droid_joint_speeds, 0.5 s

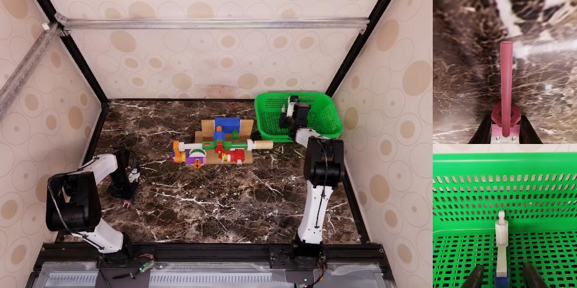R joints 1 131 88 10 -3 -2, 612 -353 48, 82 -2 -57, -3 -100 -1, 38. L joints 6 97 52 -59 -5 16, 208 342 15, -24 5 -97, -18 -98 -1, 25. Camera -89 -15 912, 53 0 -85, 0 -100 0

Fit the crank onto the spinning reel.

[0.00, 0.00, 0.00, 0.00, 0.00, 0.00, 0.58, 0.00, 0.00, 0.02, -0.02, 0.00, -0.01, 1.00]
